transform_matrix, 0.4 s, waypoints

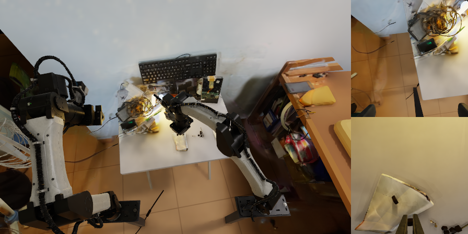R 348 7 34, -3 -4 -100, 68 -73 1, 7. L 275 355 301, 47 -1 -88, 1 -100 2, 94. Camera -106 37 848, 56 0 -83, -3 -100 -2
right matrix: 0.733 0.679 -0.030 0.348 0.678 -0.734 -0.038 0.007 -0.048 0.008 -0.999 0.034; gripper: 0.007
left matrix: 0.885 0.006 0.466 0.275 0.013 -1.000 -0.013 0.355 0.466 0.017 -0.885 0.301; gripper: 0.094

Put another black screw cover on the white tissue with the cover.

right matrix: 0.737 0.676 -0.004 0.352 0.676 -0.737 -0.007 0.017 -0.008 0.003 -1.000 0.032; gripper: 0.004
